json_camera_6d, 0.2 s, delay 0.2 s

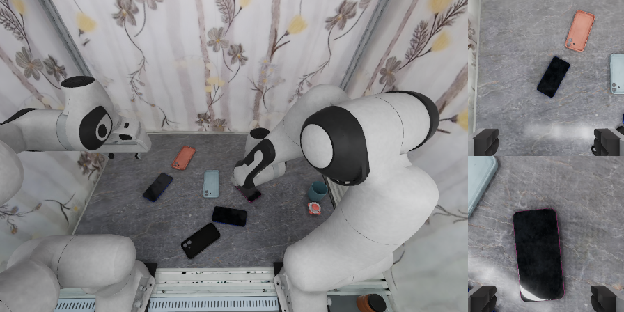R 79 101 922, -3 63 77, 85 -39 35, 78. L -373 -2 706, -4 61 79, 100 -1 5, 78. Camera 875, 3 -63 -78
{"right": {"position": [0.079, 0.101, 0.922], "rotation": [-0.526, -0.669, 0.526, 0.850, -0.390, 0.353], "gripper": 0.078}, "left": {"position": [-0.373, -0.002, 0.706], "rotation": [-0.038, -0.793, 0.608, 0.999, -0.007, 0.053], "gripper": 0.078}}

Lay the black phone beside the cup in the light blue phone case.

{"right": {"position": [0.067, 0.117, 0.949], "rotation": [-0.572, -0.647, 0.504, 0.820, -0.429, 0.380], "gripper": 0.078}, "left": {"position": [-0.373, -0.002, 0.706], "rotation": [-0.038, -0.793, 0.608, 0.999, -0.007, 0.053], "gripper": 0.078}}
